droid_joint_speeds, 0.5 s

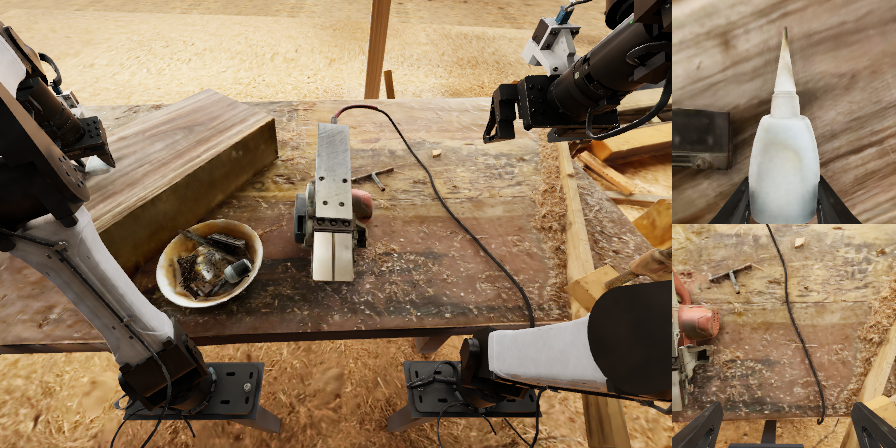R joints -13 76 98 -83 -6 -12, 276 -275 318, 49 0 -87, 0 -100 0, 95. L joints 34 117 114 -72 2 9, 374 479 180, 23 13 -96, 42 -91 -2, 45. Camera -85 1 561, 63 -1 -78, -1 -100 1

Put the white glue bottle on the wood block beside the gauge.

[0.00, 0.00, 0.00, 0.00, 0.00, 0.00, 0.00, 0.00, -0.01, -0.07, 0.07, 0.01, 0.00, 1.00]
